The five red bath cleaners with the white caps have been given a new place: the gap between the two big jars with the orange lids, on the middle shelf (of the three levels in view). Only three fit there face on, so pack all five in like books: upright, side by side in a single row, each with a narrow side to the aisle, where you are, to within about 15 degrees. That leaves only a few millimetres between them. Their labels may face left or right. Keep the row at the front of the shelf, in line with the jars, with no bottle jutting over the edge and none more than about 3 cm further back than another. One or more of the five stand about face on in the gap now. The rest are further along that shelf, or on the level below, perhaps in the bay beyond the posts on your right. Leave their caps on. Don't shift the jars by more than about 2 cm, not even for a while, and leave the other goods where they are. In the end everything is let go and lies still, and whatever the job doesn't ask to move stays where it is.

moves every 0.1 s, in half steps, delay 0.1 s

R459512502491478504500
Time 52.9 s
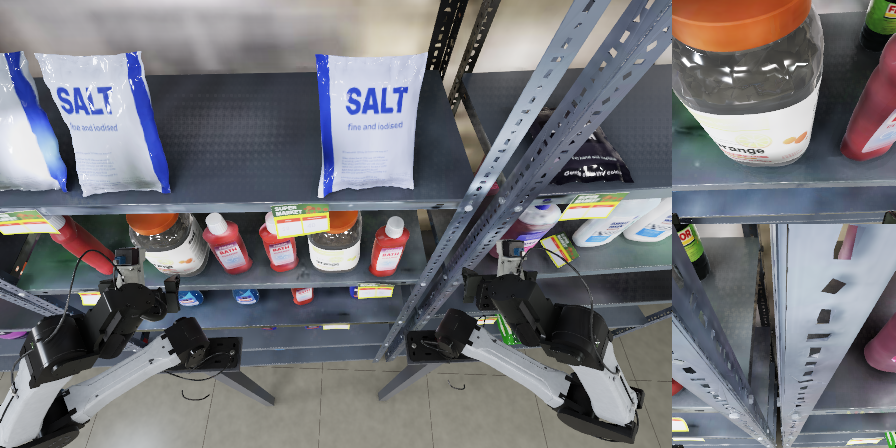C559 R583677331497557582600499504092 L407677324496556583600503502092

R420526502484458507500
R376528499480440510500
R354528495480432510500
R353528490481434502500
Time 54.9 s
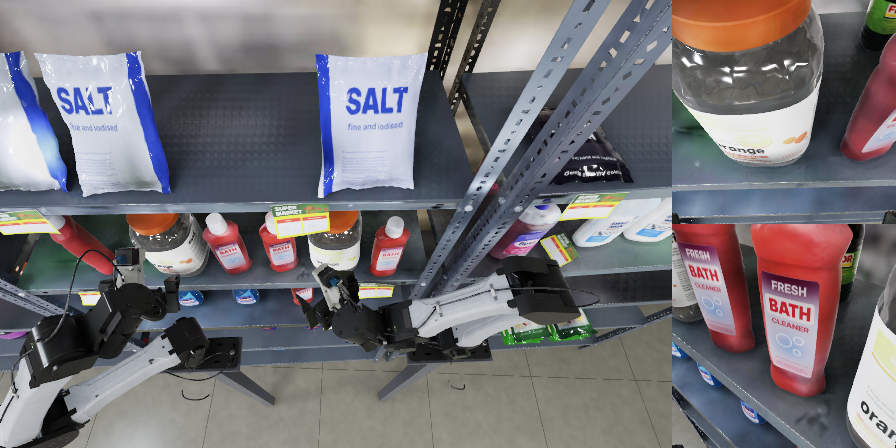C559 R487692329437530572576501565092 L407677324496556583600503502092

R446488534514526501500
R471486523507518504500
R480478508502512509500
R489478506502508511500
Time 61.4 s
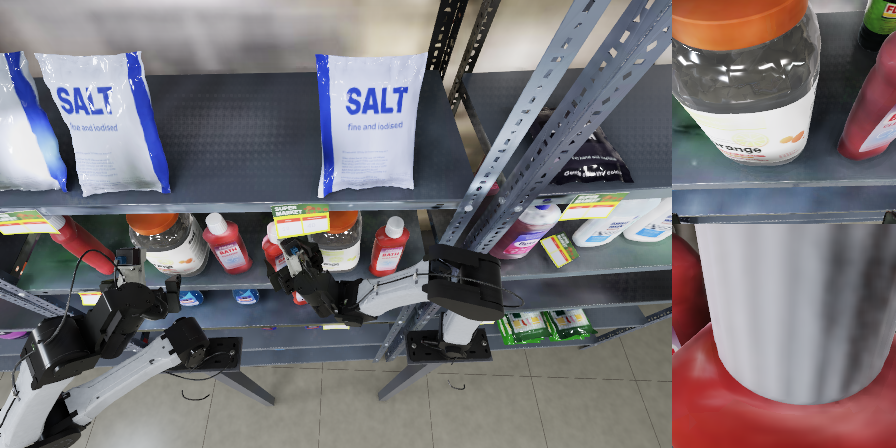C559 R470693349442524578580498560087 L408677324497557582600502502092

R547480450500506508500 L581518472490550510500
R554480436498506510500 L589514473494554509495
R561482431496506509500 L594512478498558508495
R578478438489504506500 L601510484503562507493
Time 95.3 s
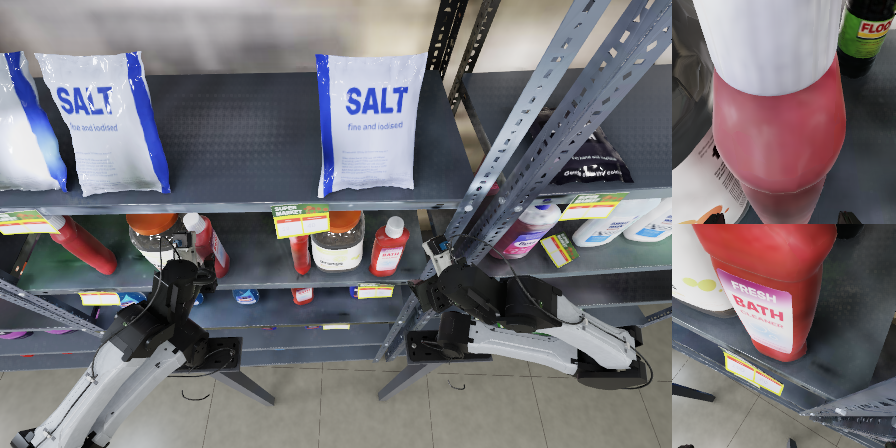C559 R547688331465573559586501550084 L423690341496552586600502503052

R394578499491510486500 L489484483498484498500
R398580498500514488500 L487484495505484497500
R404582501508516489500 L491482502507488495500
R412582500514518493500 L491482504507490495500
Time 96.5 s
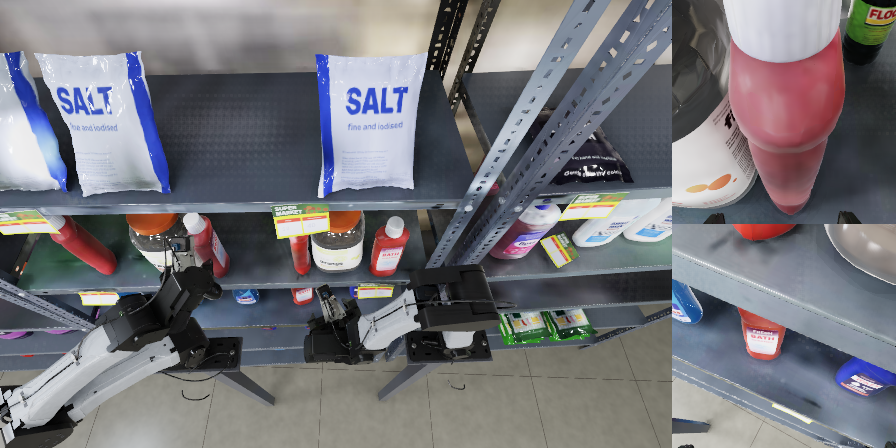C559 R497734327473565571590491542084 L423690339493553585600501507052

R458610516532512515505 L496488501
R469612520533510511500 L494488501
R477616522535508509500 L494488501
R482620527535508509500 L494488501
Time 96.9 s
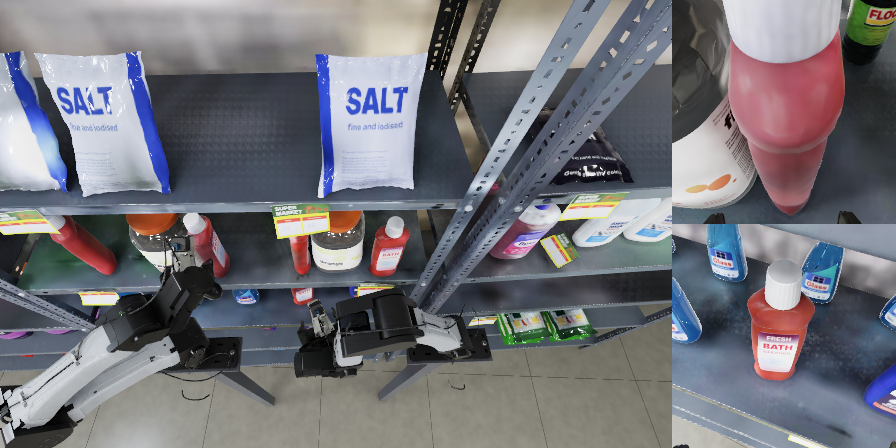C559 R489758328471551581593494537088 L423690339493553585600501507052

R491624535534506505500 L494488501
R492620547532506502500 L494488501
R495616562531506498500 L494488501
R496588569522506494500 L494488501
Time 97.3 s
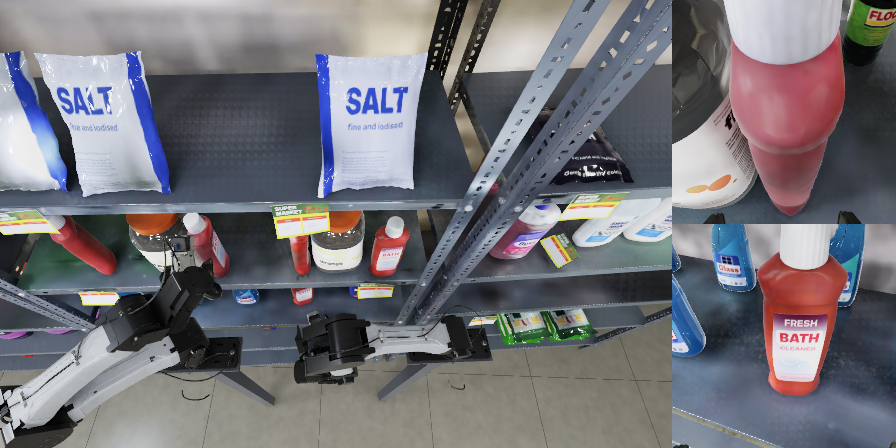C559 R485777331466538586593501536088 L423690339493553585600501507052

R500564567512506490500 L494490501
R500528541509504494500 L494490501
R500512518507504497500 L494490501
R507510507505504495500 L494490501
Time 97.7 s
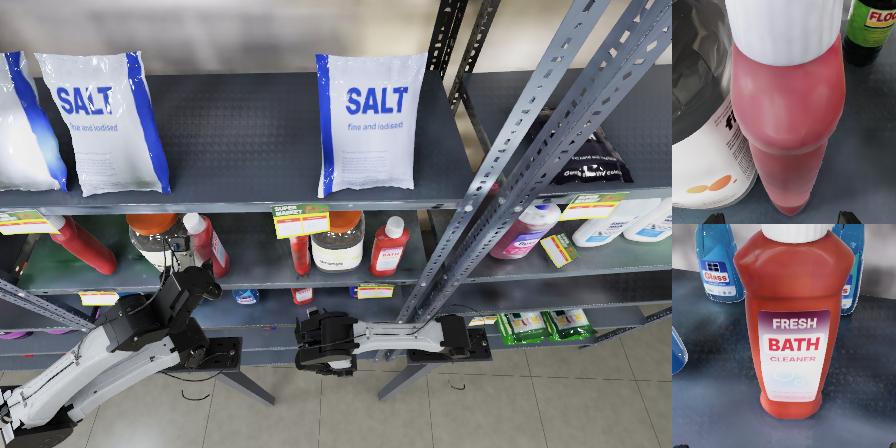C559 R483785339467532589594501534088 L423689339493553585600501508052

R509510508505504497500 L494490501
R508510510505504497500 L494490501
R510510510503504495500 L494490501
R510510510503504496500 L494490501
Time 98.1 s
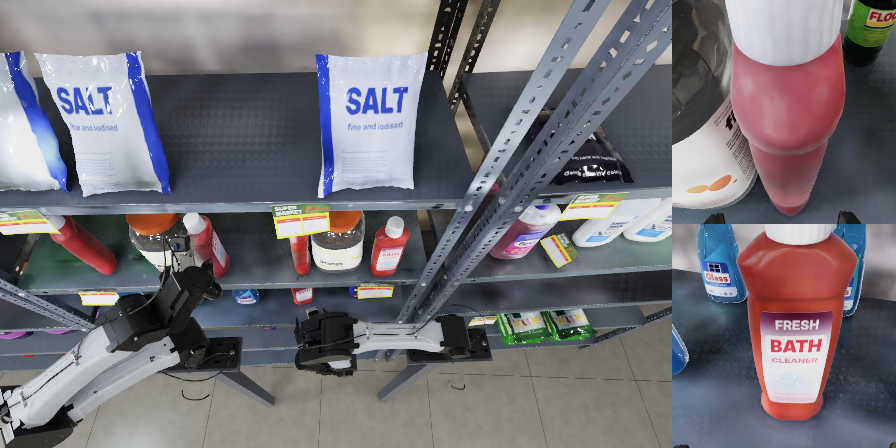C559 R483785339467532589594501534088 L423689339493553585600501508052

R510510510503506496500 L494490501
R511510508503506496500 L494490501
R510510510503506496500 L494492501
R506508509504504499500 L496492501
R506506509504504499500 L496492501
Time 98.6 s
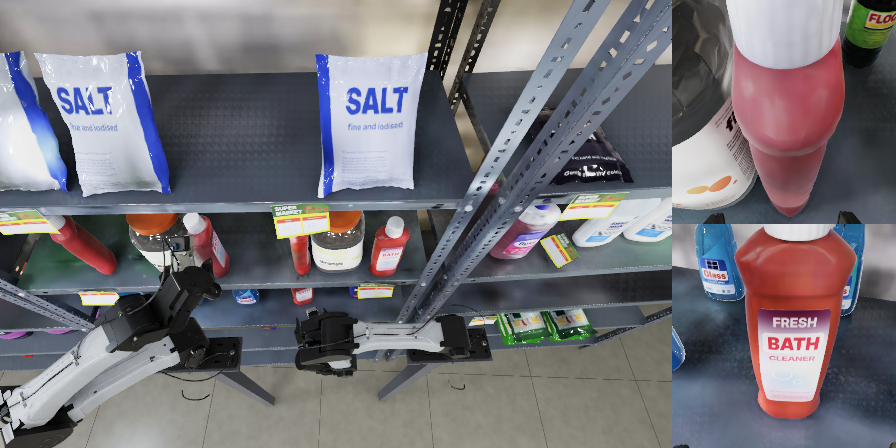C559 R484786339468532589594500534088 L423689339493552585600501508052

R508508510504504499500 L496492501
R508510510503506496500 L496494501
R510510510503506496500 L496494501
R510510510502506498500 L496494501
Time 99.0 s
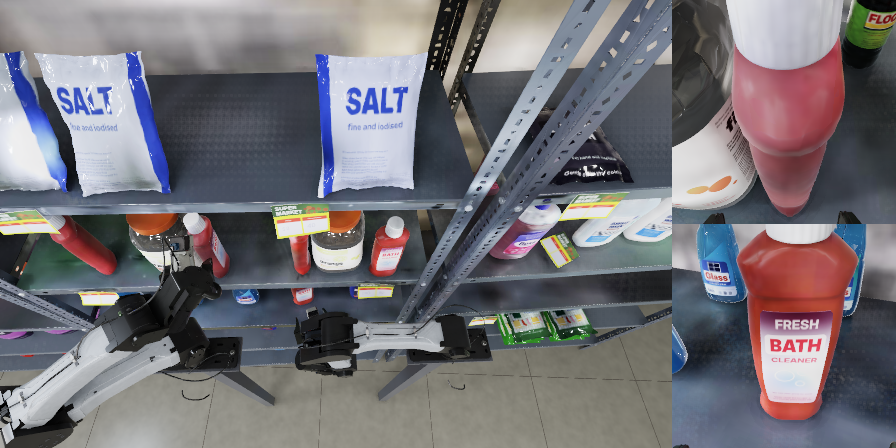C559 R484786339468532589594499534088 L423689339493552585600501508052

R508506510502506500500 L496494501
R508508510502506498500 L496494501
R508508510502506498500 L496494501
R506506509504506501500 L496496501
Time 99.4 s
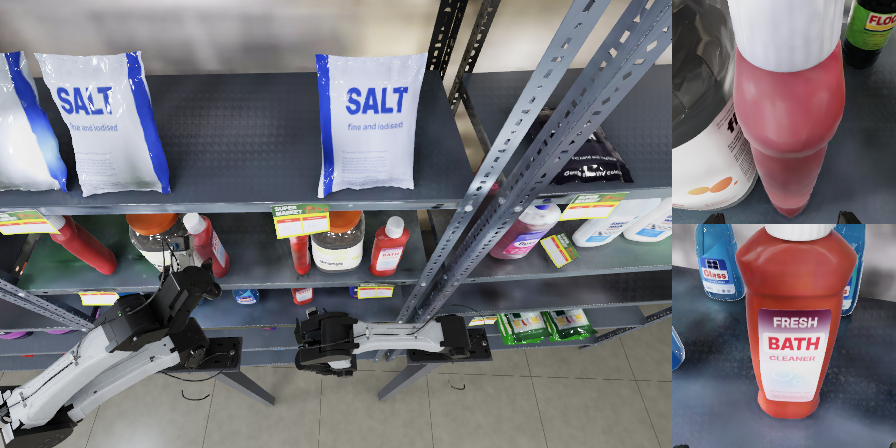C559 R484786339468532589594499534088 L423689339493552585600501508052

R506506509504506501500
R506506509
R506506509
R506508509
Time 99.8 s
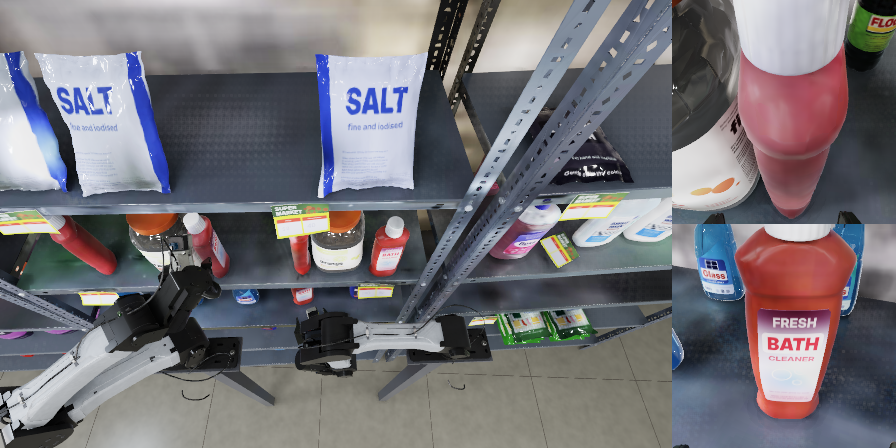C559 R484786339468532589594499534088 L423688339492552585600501509052

R506508509
R509506508
R511508508
R511508508
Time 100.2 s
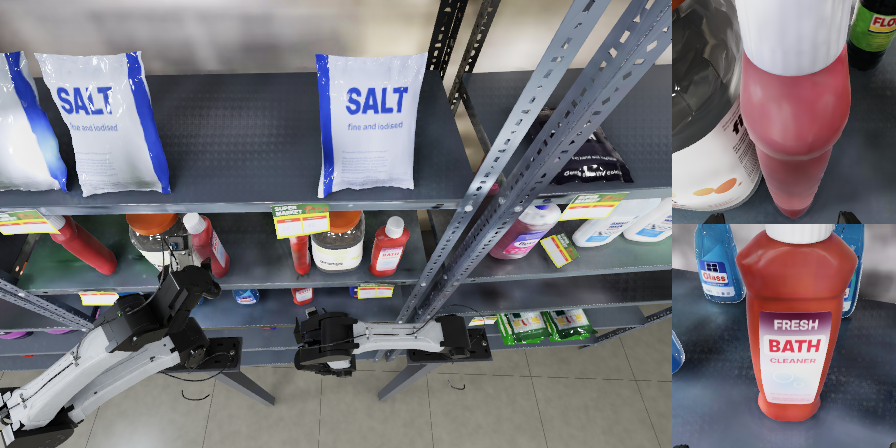C559 R483786339468532589594499534088 L422688339492552585600502509052

R498512530501504494500
R483518552500506490500
R477518575500510490500
R476518587498512489500
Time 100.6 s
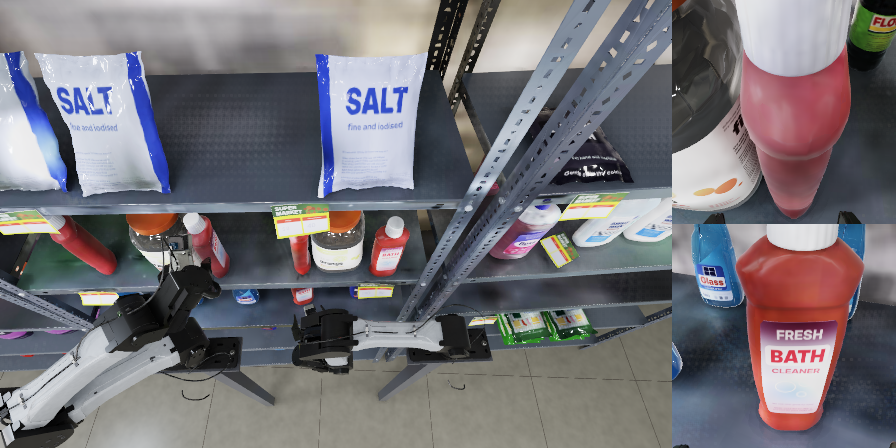C559 R481786343470531590595500531088 L422688339492552585600502509052

R488518561498506489500
R493518552498504491500
R495520552498504491500
R493518556499506494500
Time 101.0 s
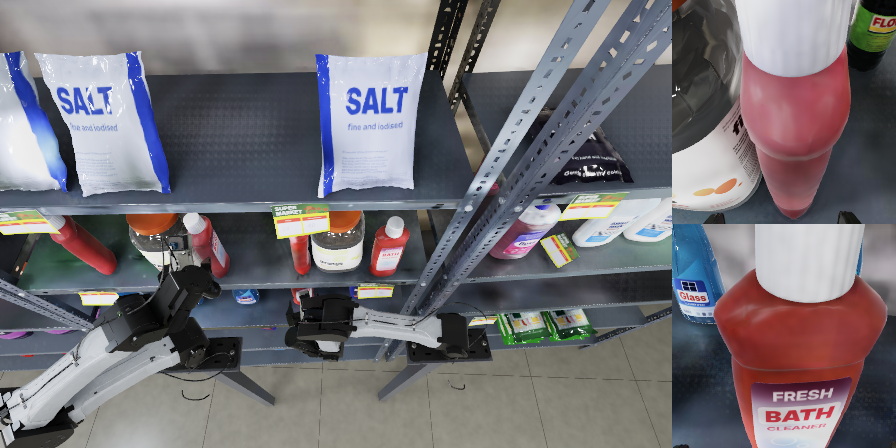C559 R477786353476532592597499526088 L422688339492552585600502509052

R497516556499506494500
R499516547499502494500
R499518543498502491500
R501518537497502493500
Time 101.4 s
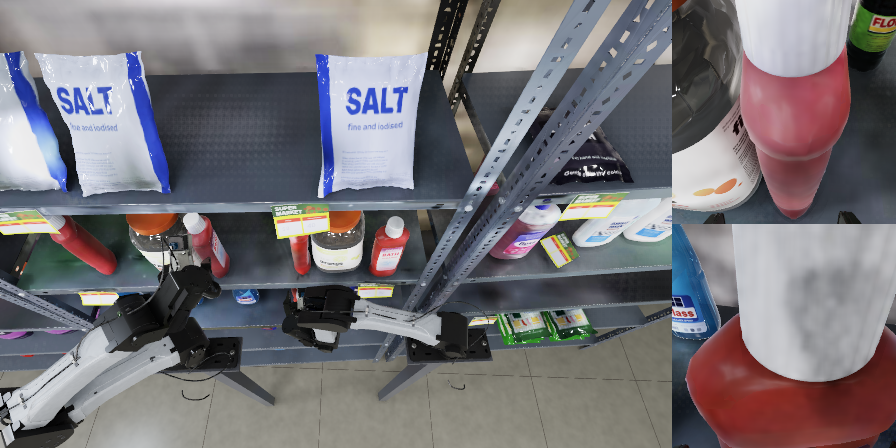C559 R475786362479531593597499522088 L423688339492552585600502509052

R501514535
R502510521498500498500
R500504510500500500500
R499504506500500500460
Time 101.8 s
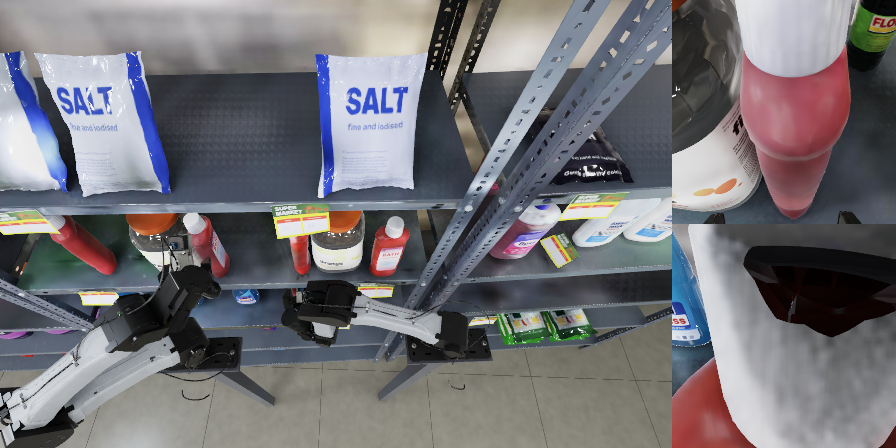C559 R475786365480531593598499521088 L423688339492552585600501509052

R501506506500500500460
R499506504500500500460
R499508504500500500460
R501506506500500500460
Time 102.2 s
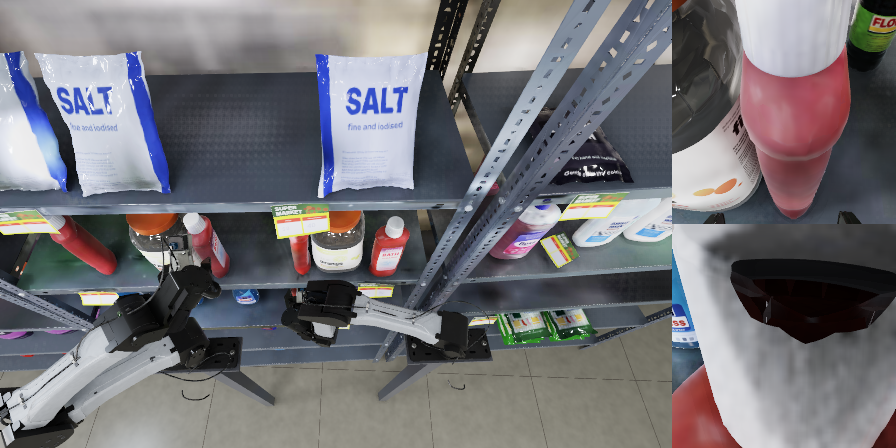C559 R475786365480531593598499521075 L423688339492552585600501509052

R496492511504504503490
R491476516507508507490
R497464514509510508490
R505452513509512508490
R509442504509514506490
R511430494511514506490
R507428477513512509490
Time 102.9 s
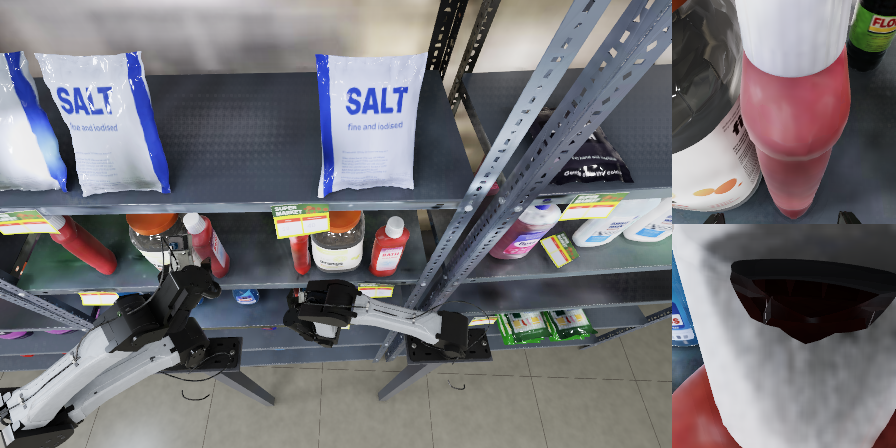C559 R478786364482532593598497520075 L423688339492552585600501509052

R500428459512510513490
R489418443514508519490
R485410436516510524490
R482412460516512524490
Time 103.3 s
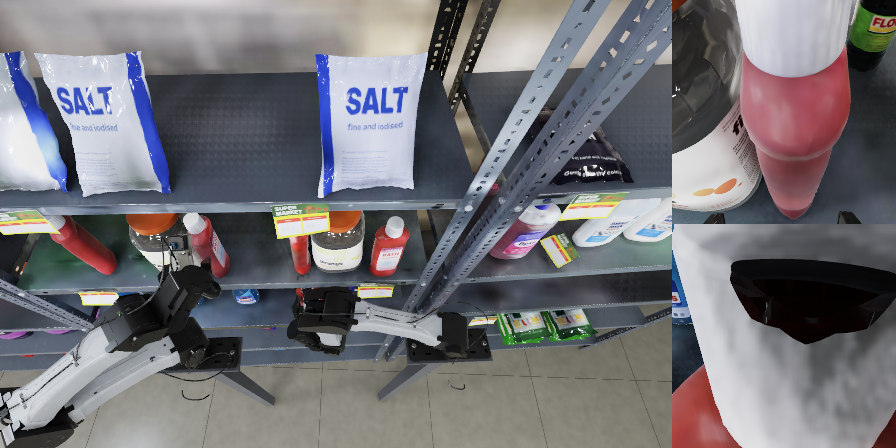C559 R482784355481533592597492523075 L423688339492552585600501509052

R479398455517514526490
R479386443519514526490
R473366431521512527490
R462350427522510533490
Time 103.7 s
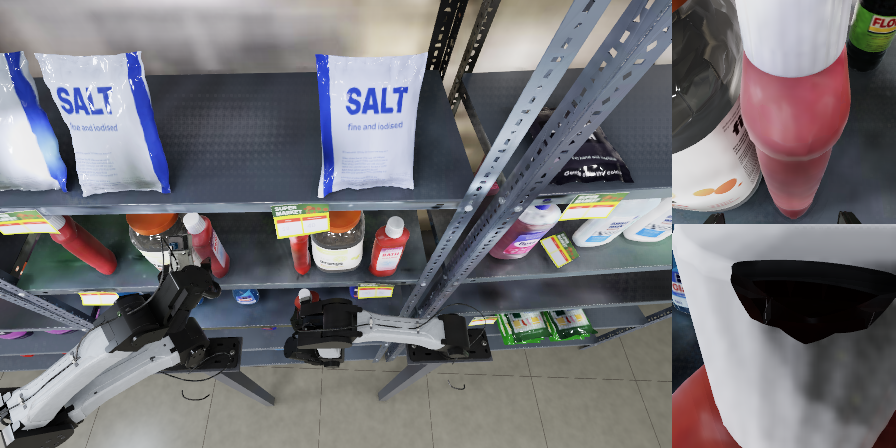C559 R481778342478532592596488527075 L423688339492552585600501509052

R456334444521512535490
R467358473521516537490
R469356479521514537490
R467344483520514533490
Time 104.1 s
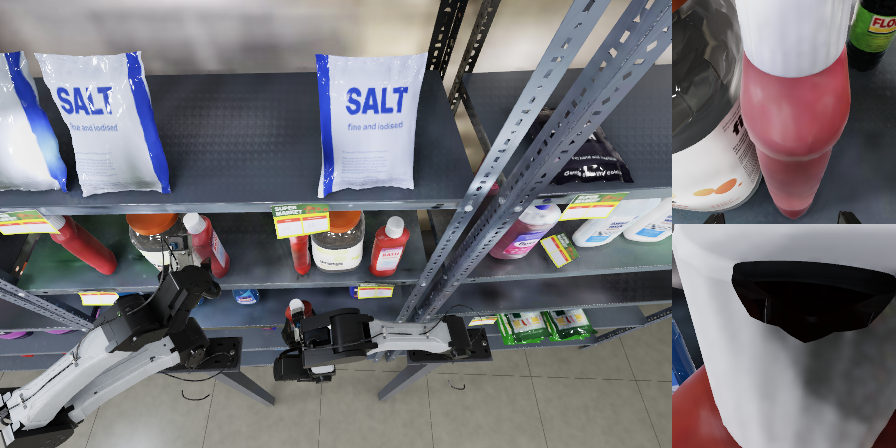C559 R477765333477530592596492527075 L423688339492552585600501509052

R451320478520512533490
R448338485519512539490
R445330489520512543490
R455326491519510535490
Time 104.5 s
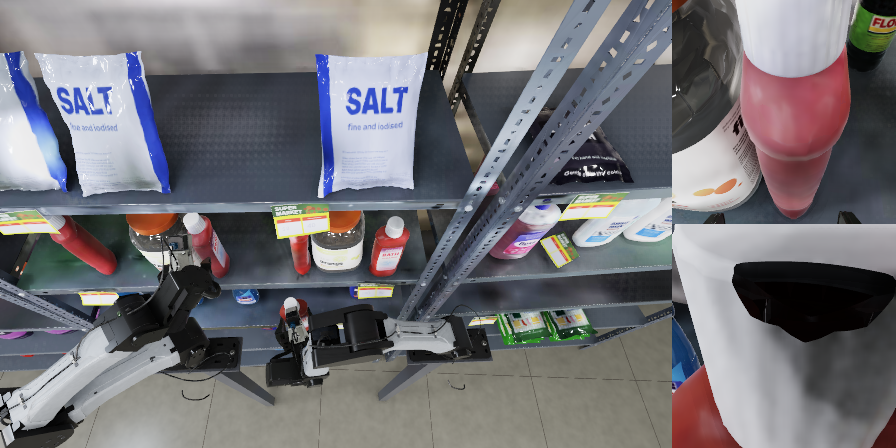C559 R473751330477530593596493526075 L423688339492552585600501509052

R468350496520510531490
R462336496519508535490
R464324495520508531490
R470344498519508526490
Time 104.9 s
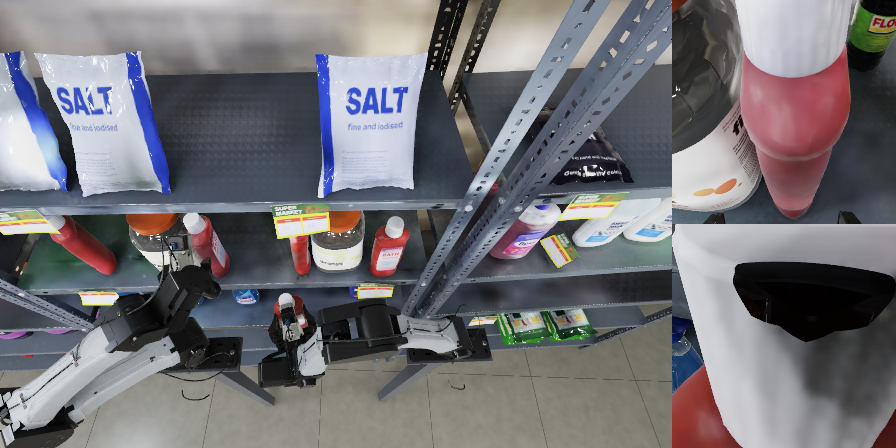C559 R472740329478530593597492525075 L423688339492552585600501509052

R464332497518508532490
R467360499518506532490
R473342501518506530490
R477324503518506524490
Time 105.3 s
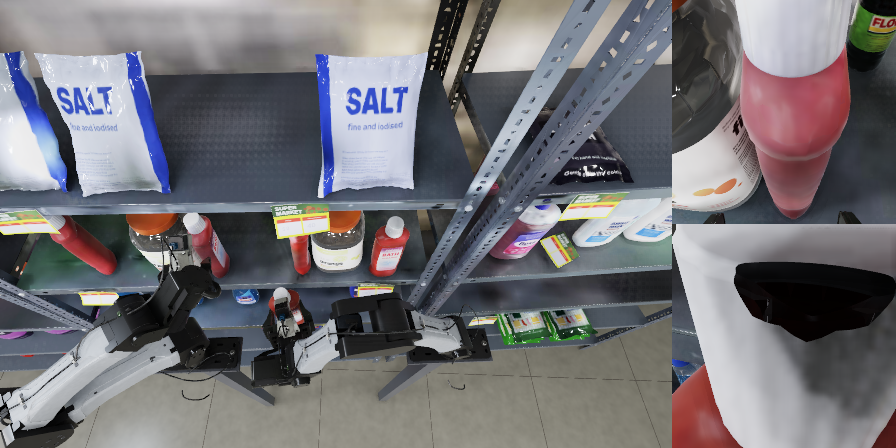C559 R470728328478530593597495524075 L423688339492552585600501509052

R479342504518506522490
R471330504516504530490
R476358505517506526490
R485344511516506520490
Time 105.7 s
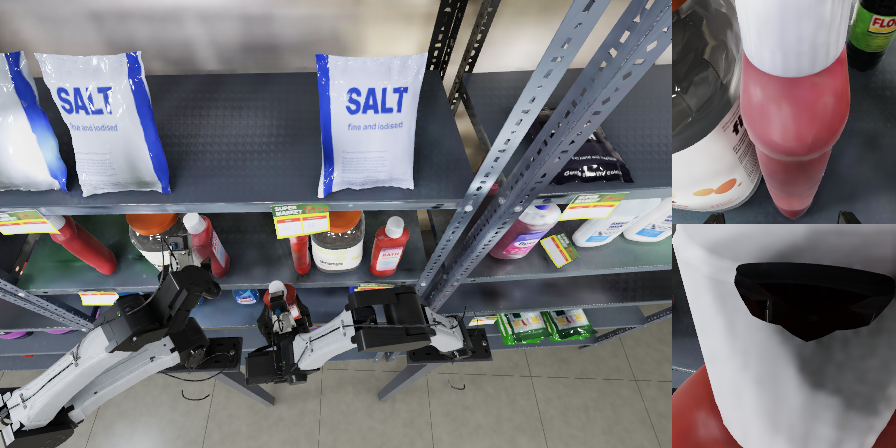C559 R469717328478530593597494525075 L423688339492552585600501509052

R486328518514504519490
R484342517514504523490
R485326522514504521490
R492358521517506518490
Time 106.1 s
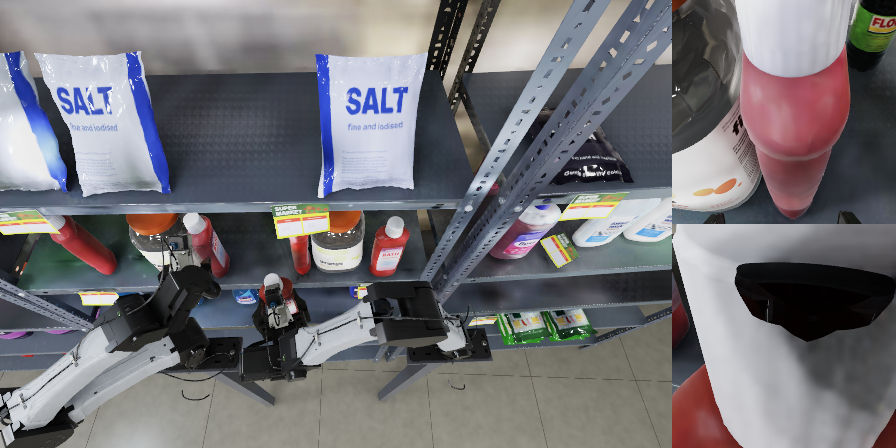C559 R468706327476532592596494527075 L423688339492552585600501509052

R494348527516504513490
R497348546514500513490
R499358545514502513490
R513360556515502507490
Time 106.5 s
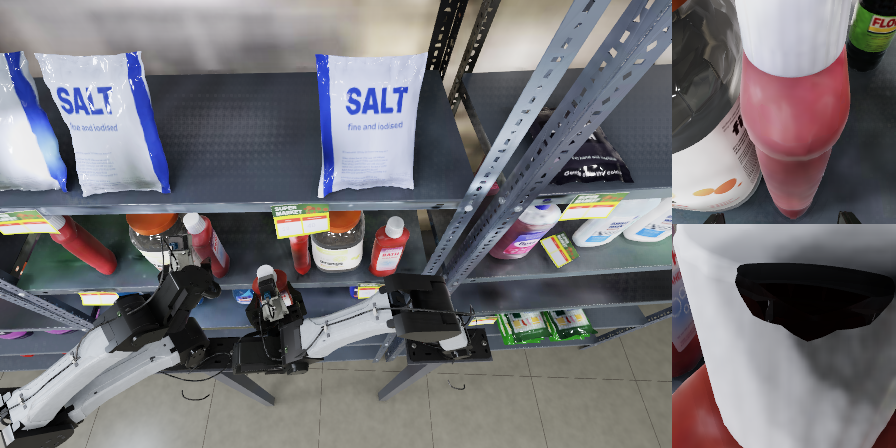C559 R465696328472533590595497531075 L423688339492552585600501509052

R521392549516504503490
R517416544513504507490
R519426539512506511490
R518430532510506510490
